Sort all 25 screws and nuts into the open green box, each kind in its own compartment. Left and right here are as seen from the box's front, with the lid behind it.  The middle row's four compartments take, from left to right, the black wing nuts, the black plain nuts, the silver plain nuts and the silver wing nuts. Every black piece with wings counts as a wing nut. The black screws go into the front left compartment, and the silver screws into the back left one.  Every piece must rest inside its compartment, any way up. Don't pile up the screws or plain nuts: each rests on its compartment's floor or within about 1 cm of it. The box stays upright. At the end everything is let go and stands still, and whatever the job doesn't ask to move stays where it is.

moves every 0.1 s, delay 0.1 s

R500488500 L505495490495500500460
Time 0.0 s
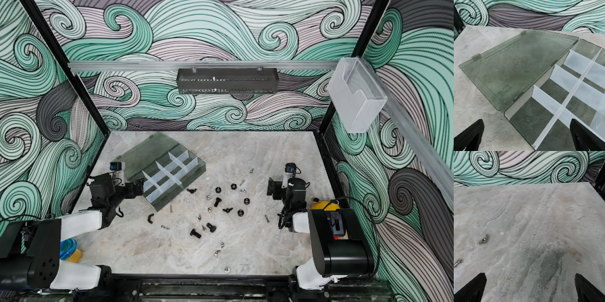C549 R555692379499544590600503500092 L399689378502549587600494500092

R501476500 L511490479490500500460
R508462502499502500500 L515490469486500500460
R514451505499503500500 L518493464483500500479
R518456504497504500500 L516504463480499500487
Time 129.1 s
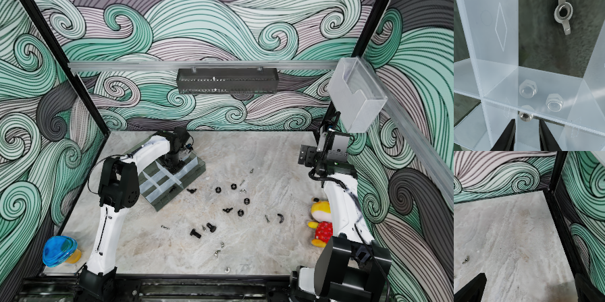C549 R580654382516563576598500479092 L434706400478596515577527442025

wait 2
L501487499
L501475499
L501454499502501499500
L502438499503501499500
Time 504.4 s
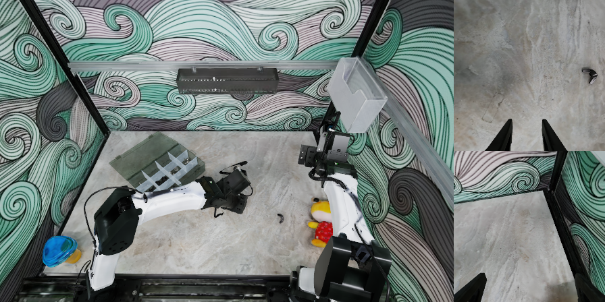C549 R580654382516563576598500479092 L511693351536587533587481455031

L541497489507494492500
L543494490508493491500
L548495488508492491500
L539498489507493492500
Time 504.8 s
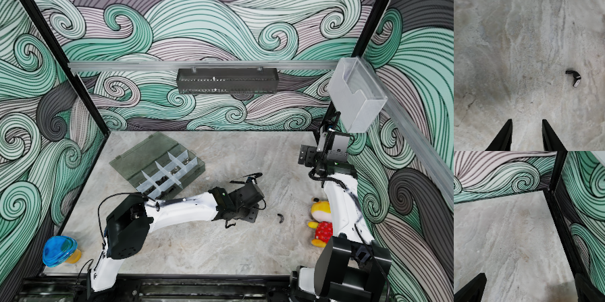C549 R580654382516563576598500479092 L521694346538584538588479458031

L539500487507493493500
L539500488507493493500
L543499488508492492500
L536500488507494494500
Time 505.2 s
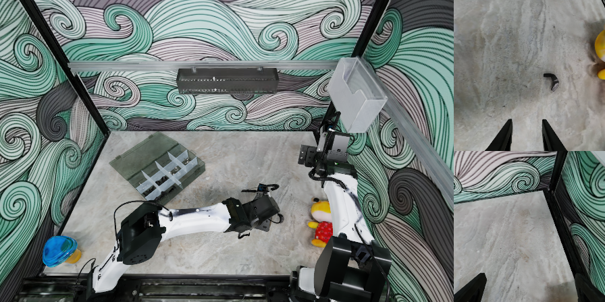C549 R580654382516563576598500479092 L532695340540580544589477460031

L528506495505495495500
L522510504504495496500
L519513509503496497500
L517513510503497498500
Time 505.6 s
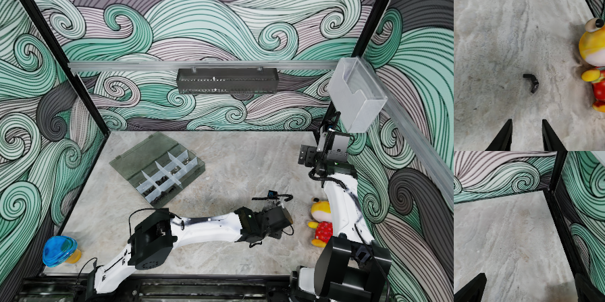C549 R580654382516563576598500479092 L541697337542578547589475462031

L515510508503498498500
L513507508503498497500
L511506508503498498500
L511506508503498498500
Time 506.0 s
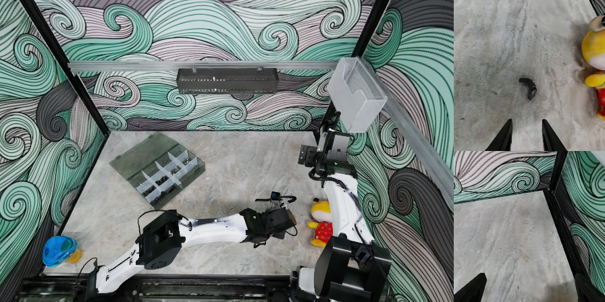C549 R580654382516563576598500479092 L544700338542577548589475462031

L512506508503498497500
L510507507503498498500
L508505507503498498500
L508502506503498498500
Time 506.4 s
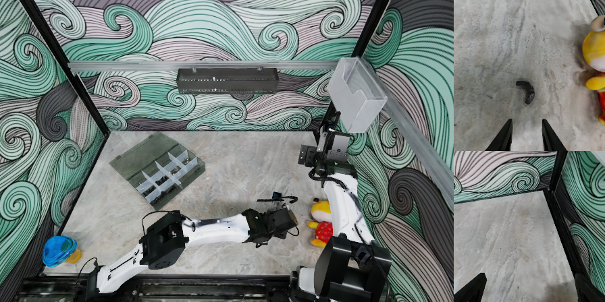C549 R580654382516563576598500479092 L546702339542577548589475463031

L506501506503498498500
L506500506503498498500
L505502505502498498500
L505502504502498498500
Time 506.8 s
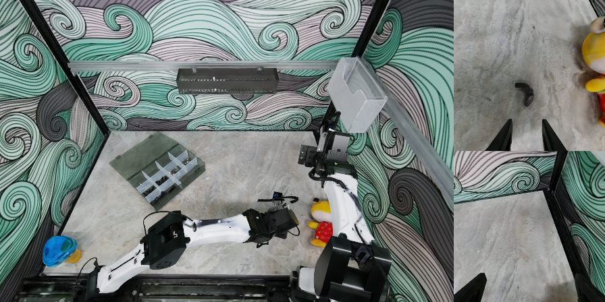C549 R580654382516563576598500479092 L546702339542577549589475463031

L505502505502498498500
L505502505502498498500
L505502504502498498500
L505502505502498498500
L505502504502499498500
L505502504502499498500
L505502504502499498500
L505502504502499498500
L505502504502499498500
L505502504
L504502504
L503499503
L503496502
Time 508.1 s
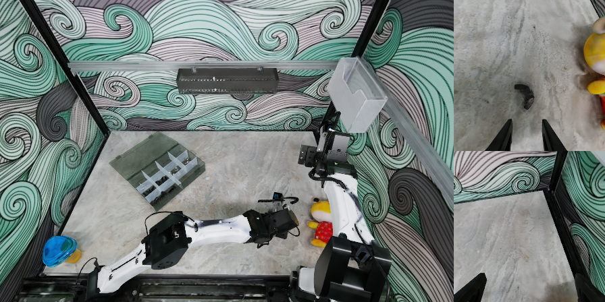C549 R580654382516563576598500479092 L547703339542576549589475463031

L503496502
L503496502
L502496502
L502496501
L502497501
L502497501
L505503506
L508509511
L510512514
L508514512
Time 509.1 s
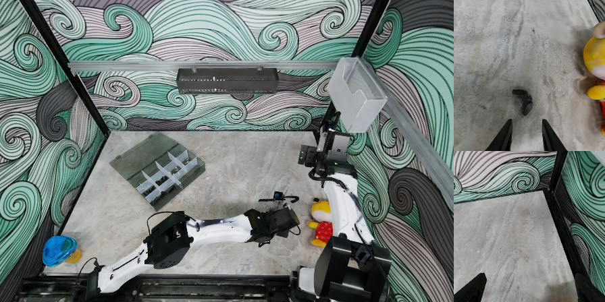C549 R580654382516563576598500479092 L548705342542575551590473464031

L506511509
L507507505
L508503504
L508503503
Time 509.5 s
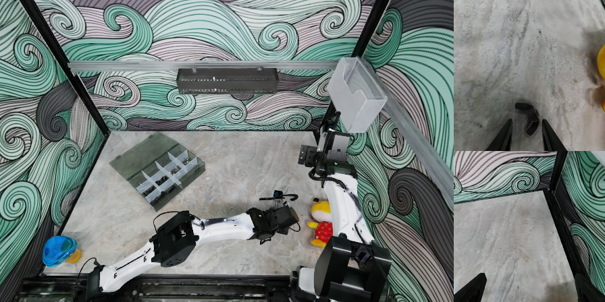C549 R580654382516563576598500479092 L550709345542575551590474465031

L506505503
L505507503
L503506502
L502504500
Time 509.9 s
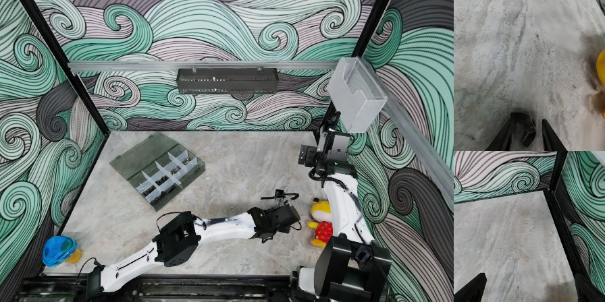C549 R580654382516563576598500479092 L551710347542574552590473465031

L501502498
L501501497
L501501497
L501501496
L502501496
L501501496
L502501496
L501501497
L502501496
L501501496
L501501497
L501501496
L502501496
L502501496
L501501497
L502501496
L501501496
L501501496
L501501496
L501501496
L501501496
L501501497
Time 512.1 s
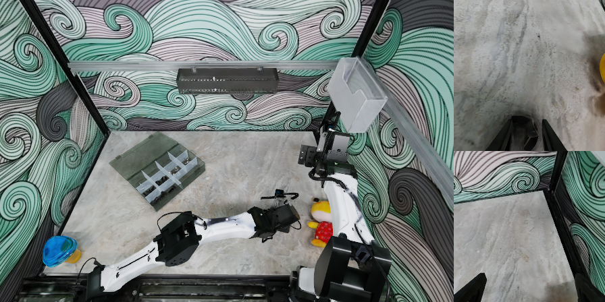C549 R580654382516563576598500479092 L551711348542574552590473465031

L501501497
L501500498
hold
L500500498500500501469
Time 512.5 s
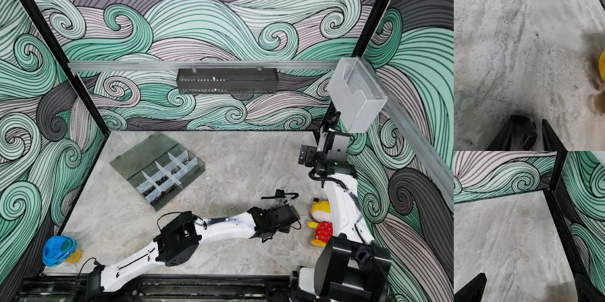C549 R580654382516563576598500479092 L551711347543575551589473464031

L500500499500500501469
L500500499500500501488
L501501499500500501490
L500501498500500501490
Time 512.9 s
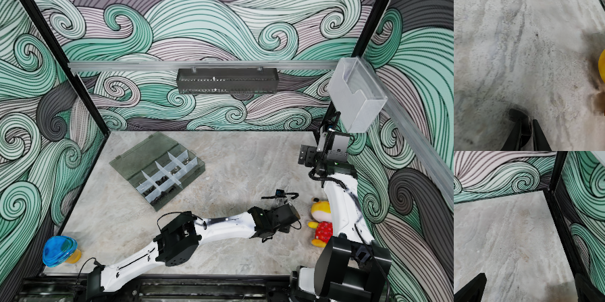C549 R580654382516563576598500479092 L552711347543575551589474464012

L500501498500500501490
L500501498
L500501498
L500501498
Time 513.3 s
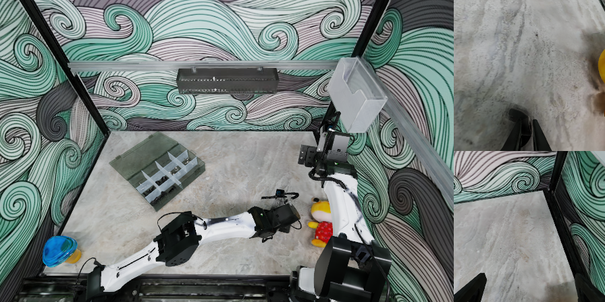C549 R580654382516563576598500479092 L551711347542575551590474464012

hold
hold
hold
hold
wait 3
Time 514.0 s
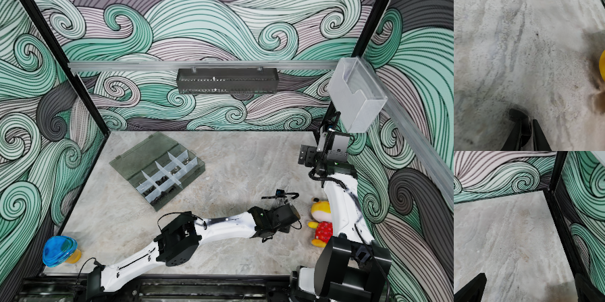C549 R580654382516563576598500479092 L551711347542575551590474464012

L499487501
L499474501
L486468504499501500490
L473467505498502501490
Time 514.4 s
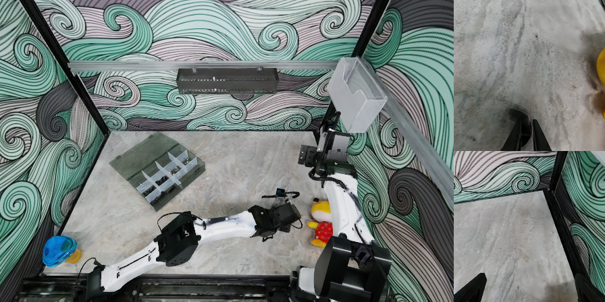C549 R580654382516563576598500479092 L551709347542576551590475464012

L463467505497504502490
L463460511497504499490
L465457514497505496490
L464462512497506496490
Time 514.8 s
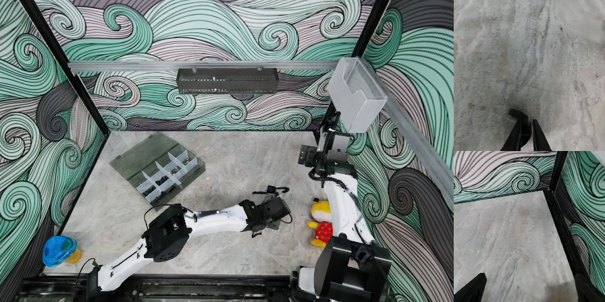C549 R580654382516563576598500479092 L538707348536581546591481463012

L476470506498505496490
L476474504498506497490
L474476503498507497490
L463476504497507498490
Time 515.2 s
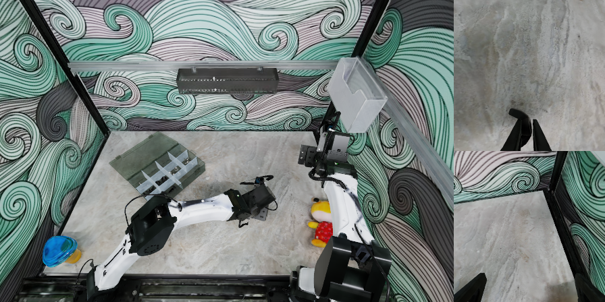C549 R580654382516563576598500479092 L528703352535584542590481462012

L474473505498505497490
L474470509499505496490
L471473506498506497490
L461477503497507499490
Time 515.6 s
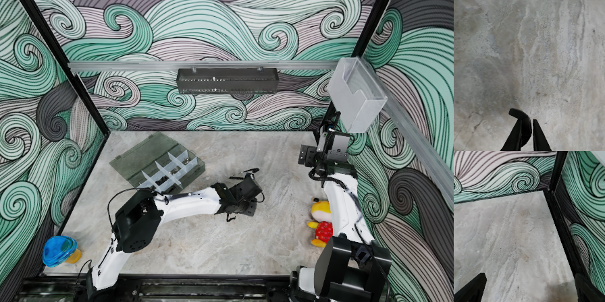C549 R580654382516563576598500479092 L516700355535586537589482459012

L470478502498506499490
L469478503498506499490
L466480501497507500490
L457482500496508502490
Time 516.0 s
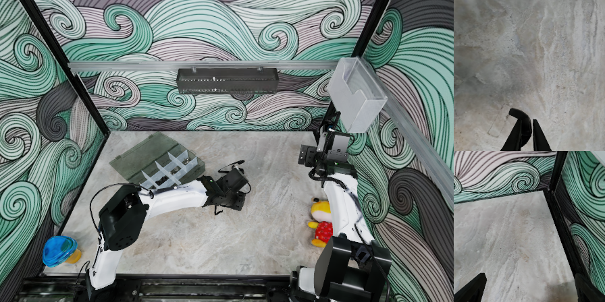C549 R580654382516563576598500479092 L507697358535587534588482457012

L466483499497507501490
L465482500497507501490
L464483498497508501490
L457484497496508502490
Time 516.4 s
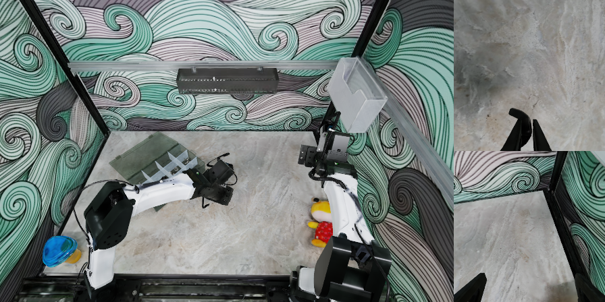C549 R580654382516563576598500479092 L495695361533590530587484454012

L466485497497506501490
L465484498497506501490
L464485497497508502490
L457485496496509503490
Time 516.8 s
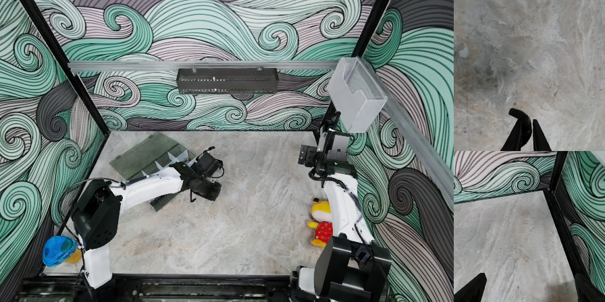C549 R580654382516563576598500479092 L484692363530592526586486451012

L465486496497507502490
L464486496497507502490
L463487494496508502490
L457486494496509503490
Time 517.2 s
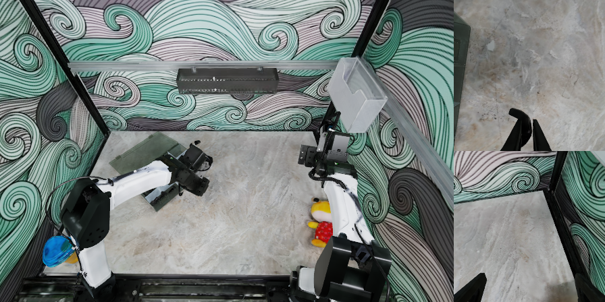C549 R580654382516563576598500479092 L473690366527594523584488448012

L466487493497507502490
L465487494497507502490
L464488493496508502490
L458488494496509503490
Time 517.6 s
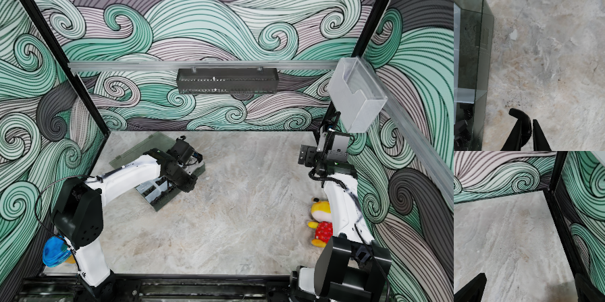C549 R580654382516563576598500479092 L461689368523595519583491444012

L467487495497507501490
L467485496499507501490
L468484497499509501490
L463483499499509501490
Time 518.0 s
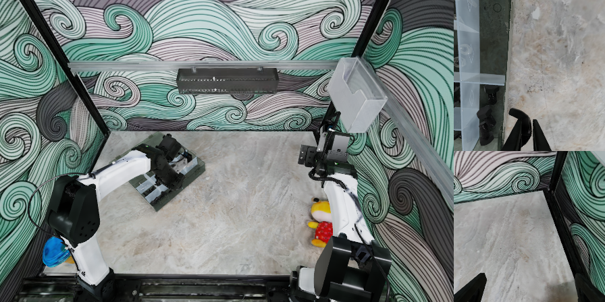C549 R580654382516563576598500479092 L449690369519597513581493441012

L471483499500507500490
L469485499500507501490
L468486498499509501490
L462486500499509502490
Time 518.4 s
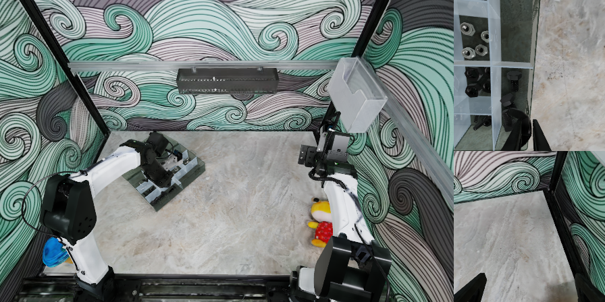C549 R580654382516563576598500479092 L437689371516598510578494437012

L470487500500507501490
L468491499499507502490
L468494498498508503490
L466494500498509504490
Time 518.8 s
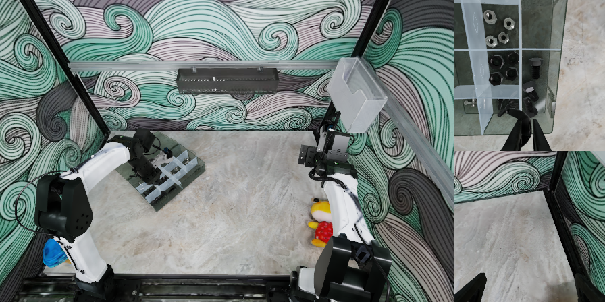C549 R580654382516563576598500479092 L425686373513599509574497433012

L469496500498507504490
L476505497498506503490
L484510495497506502490
L488512495497505501490
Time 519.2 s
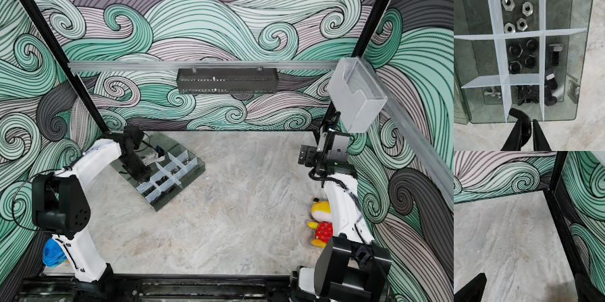C549 R580654382516563576598500479092 L417686375510599509571500430012

L490514494497503501490
L491513495
L492511494
L493511495499502500490
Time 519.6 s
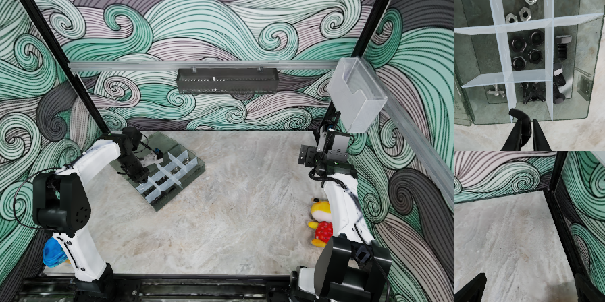C549 R580654382516563576598500479092 L414689376508599508569500428012

L493511495
L494511495
L496509495
L498508494
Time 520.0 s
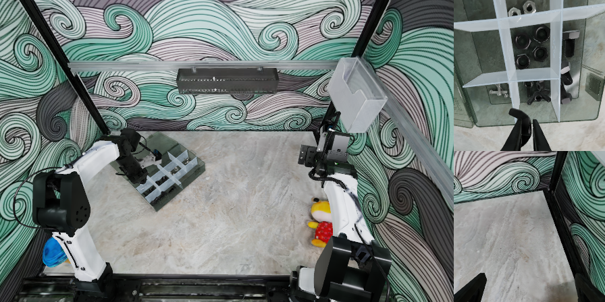C549 R580654382516563576598500479092 L412691376507599508568501427012

L499506494
L500505493
L500505493
L500505492
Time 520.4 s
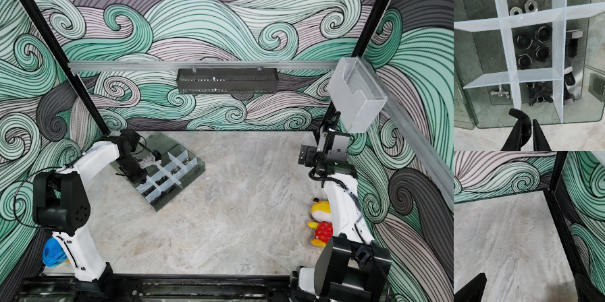C549 R580654382516563576598500479092 L411691377507599508568502426012

L500505492497500499490
L500505492497500499490
L500504492497500499490
L500503492
L500502492
L500502492
L500502492
L500502492
L500502493
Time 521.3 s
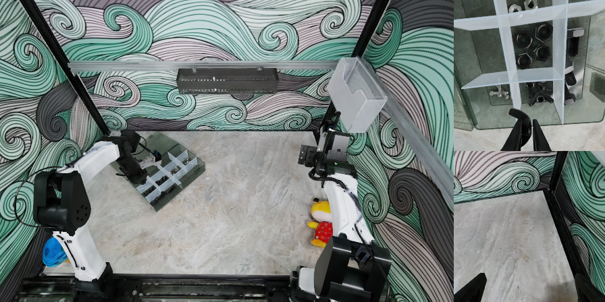C549 R580654382516563576598500479092 L411692376506600507568501426012

L501500495
L502498498
L502498499
L502498499
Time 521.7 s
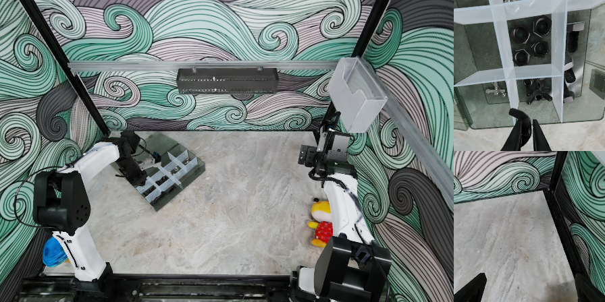C549 R580654382516563576598500479092 L410693375506600506568500426012

L502498499
L503498499
L503498499
L502498499
L502498499
L502498499
L503498499
L502505499
L502511499
L502515500
L502514504
L502511507503500498490
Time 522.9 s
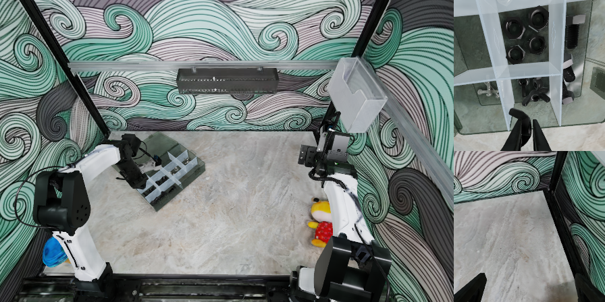C549 R580654382516563576598500479092 L410696373506600504568498426012

L502511507503500498490
L502512506
L503512505
L503512505
